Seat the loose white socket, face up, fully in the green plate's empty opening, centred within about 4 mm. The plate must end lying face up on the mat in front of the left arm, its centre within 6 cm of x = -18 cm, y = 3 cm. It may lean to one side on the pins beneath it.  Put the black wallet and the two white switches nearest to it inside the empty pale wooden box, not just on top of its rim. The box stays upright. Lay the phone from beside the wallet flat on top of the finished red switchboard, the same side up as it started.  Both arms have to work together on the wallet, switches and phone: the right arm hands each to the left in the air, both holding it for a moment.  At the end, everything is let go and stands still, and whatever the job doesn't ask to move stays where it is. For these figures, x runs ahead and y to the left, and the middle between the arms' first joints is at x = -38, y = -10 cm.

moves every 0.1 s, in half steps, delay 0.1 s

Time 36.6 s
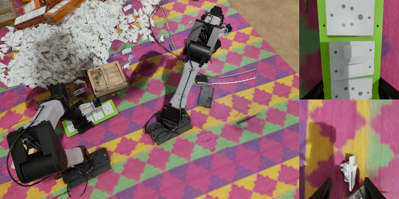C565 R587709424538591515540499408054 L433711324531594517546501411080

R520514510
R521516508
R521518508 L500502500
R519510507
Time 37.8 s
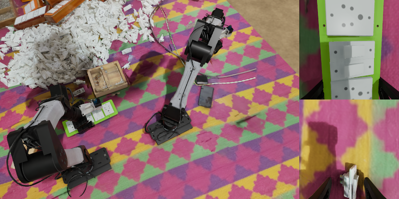C565 R591713426540590516539499408054 L433712324531593518546502411080

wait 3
R497504501 L500502500
R498508499 L500504500
R498508499 L499502502
R498506499 L497502501
R498506499
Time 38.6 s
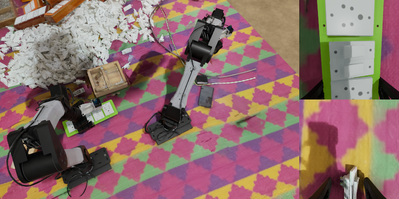C565 R591713426540590517540500408054 L433712324531593518546502411080

R497506496
R497504496
R497504496
R497504496
R497504496
R497504496
R497504496
R497502496
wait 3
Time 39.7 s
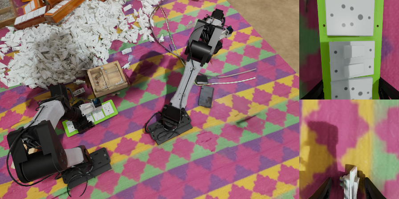C565 R591714426539590517540500408054 L433712324531593518546502411080

hold
R500500500500500500461 L500502500500500500515
R500500500500500500461 L500500500500500500514
R500500500500500500480 L500500500500500500512
R500500500500500500486
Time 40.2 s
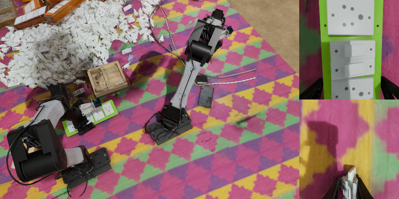C565 R591714426539590517540500408030 L433712325531593518546502411093

R500500500500500500486
R500500500500500500486
R500474500 L501468498
R500450500 L501438498
R498416499 L501396503501496498500
R500384504 L502368505500492496500
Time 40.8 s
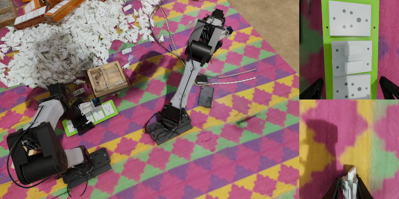C565 R590713425538591515540498408030 L433708325531593518546502411093

R478376495513496500490 L509392500490478488500
R456380480521492502490 L514424494481468479500
R454404476521492504490 L517464484480468478500
R445424481527488505490 L516474490479464476500
